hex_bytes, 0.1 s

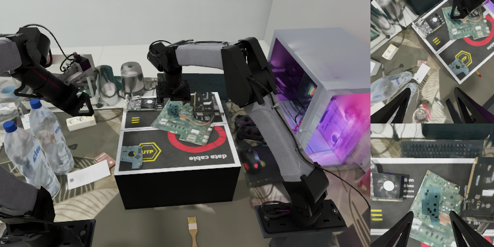R -41 560 714, -3 94 33, 99 -1 11, 70. L -299 443 545, 29 88 38, 82 -3 -57, 86. Camera 820, 0 68 73, 100 0 0

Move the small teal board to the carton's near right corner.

8008008008008008003FF7EF7F67E78047FD7EE0FA
